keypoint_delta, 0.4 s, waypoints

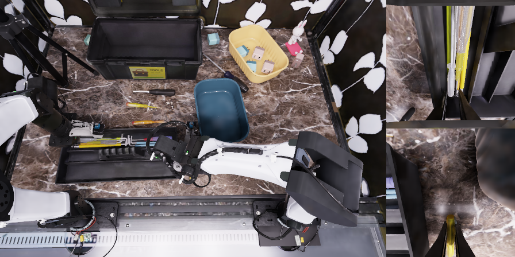R 13 684 168, -1 96 28, 100 1 0, 14. L -362 669 230, 0 100 0, 5 0 -100, 21. Camera 700, 3 93 38, 100 -3 0

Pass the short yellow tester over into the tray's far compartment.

R504467502492494507463497510 L514451490518503537510494526
